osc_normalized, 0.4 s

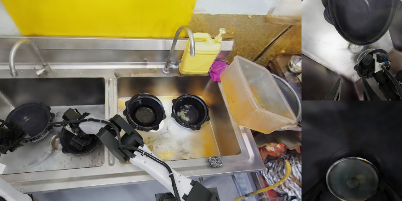R 364 184 22, 11 17 -98, 85 -53 0, 90. L 302 377 207, 23 -20 -95, 75 -59 30, 35. Camera -17 -1 1000, 51 -16 -84, -11 -99 12

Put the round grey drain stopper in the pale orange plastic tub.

[0.000, 0.000, 0.000, 0.000, 0.000, 0.000, -0.53, 0.003, -0.003, 0.007, -0.004, -0.003, -0.008, 0.22]
